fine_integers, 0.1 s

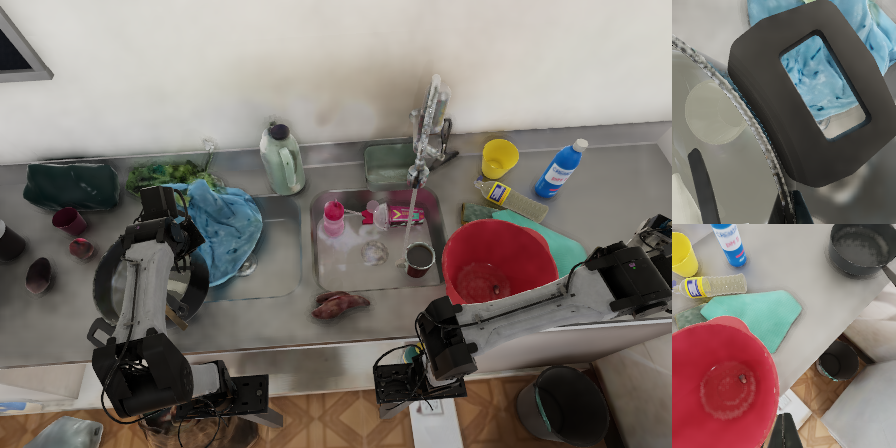R 110 -530 348, 47 -46 -76, -70 -71 0, 0. L 319 300 180, 41 16 -90, 52 -85 8, 5. Camera -129 -40 988, 51 -2 -86, -7 -100 -2
11024,-53006,34804,25168,-10343,9394,0,31874,30010,17990,-29004,-8491,-6917,516

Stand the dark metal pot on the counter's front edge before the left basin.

11022,-53007,34804,25169,-10330,9376,0,28912,26901,14662,-27847,-10192,-4842,0
